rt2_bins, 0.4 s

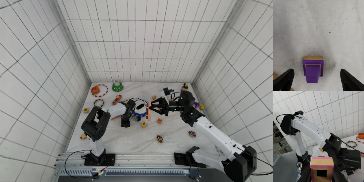R 215 -24 361, 5 100 -4, 95 -6 -30, 31. L 265 141 29, 2 0 -100, -100 1 -2, 72. Camera -129 61 893, 65 0 -76, 0 -100 0

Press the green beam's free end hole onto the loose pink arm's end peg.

0 128 128 128 128 128 128 255 137 155 159 128 128 163 103
